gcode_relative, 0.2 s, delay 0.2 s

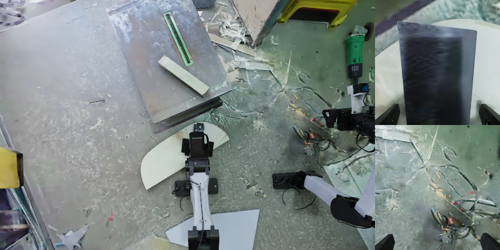R 275 -278 297, 45 -1 -89, 1 -100 1, 95. L 206 211 39, 36 -8 -93, -19 -98 1, 89. Camera 192 263 1072, 10 -1 -100, -7 -100 0

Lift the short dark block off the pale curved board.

T2 G91 G1 X-0.4 Y-0.4 Z0.0 A0.0 B0.0 C0.0 S49.1
